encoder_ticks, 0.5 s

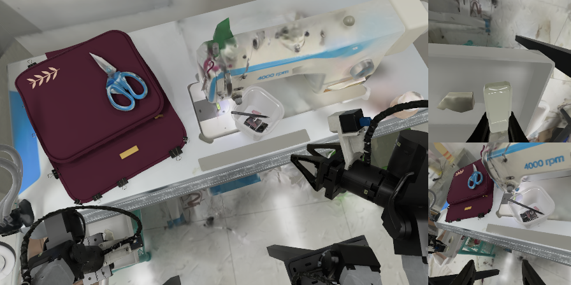R joints -21 44 43 -45 -45 -6, 238 -213 212, 70 49 -51, 28 -85 -44, 51. L joints 9 85 28 -35 0 94, 174 278 -37, -2 0 -100, -100 -8 2, 22. Camera 143 -10 751, 30 -7 -95, -29 -96 -1
1814,2550,2537,1532,1534,1976,51,2149,3010,2371,1649,2044,3117,22

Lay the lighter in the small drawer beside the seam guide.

1814,2550,2537,1533,1534,1976,52,2143,3037,2346,1707,2045,3116,9
